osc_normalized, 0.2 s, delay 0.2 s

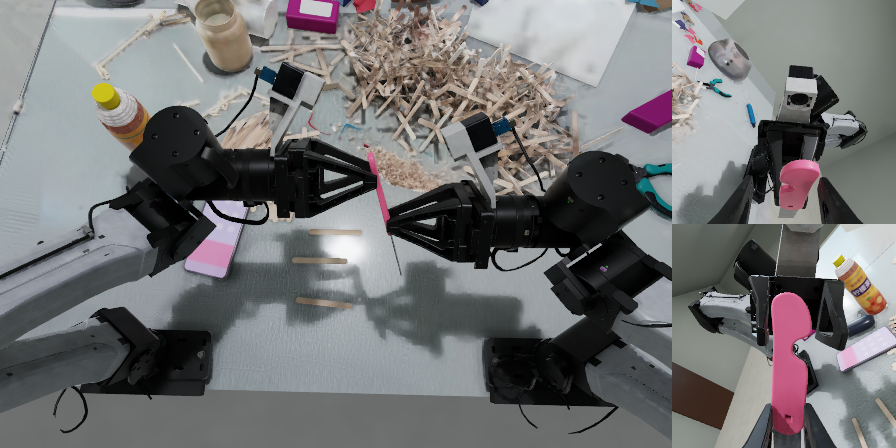R 147 -45 259, 0 100 -6, 65 -4 -76, 23. L 190 -7 283, 1 -100 3, -62 2 79, 50. Camera 4 20 717, 29 1 -96, 2 -100 0

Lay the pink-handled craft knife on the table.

[0.000, 0.000, 0.000, 0.000, 0.000, 0.000, 1.00, 0.004, -0.001, 0.006, -0.005, 0.003, -0.005, -0.04]
